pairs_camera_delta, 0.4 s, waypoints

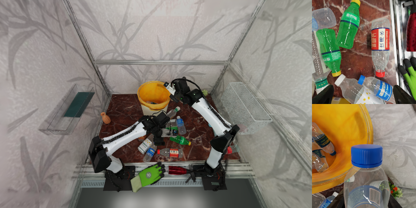R 135 -80 785, -11 -22 97, 61 -79 -11, 46. L 52 225 726, 40 56 73, -8 81 -58, 81. Camera 888, 1 -64 -77

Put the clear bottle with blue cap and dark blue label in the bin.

R: position x=-120 y=-63 z=-21 rotation rx=+22.3 ry=-1.4 rz=-23.5 grip=-5 | L: position x=+8 y=+62 z=+30 rotation rx=-7.9 ry=-3.4 rz=+1.5 grip=-1
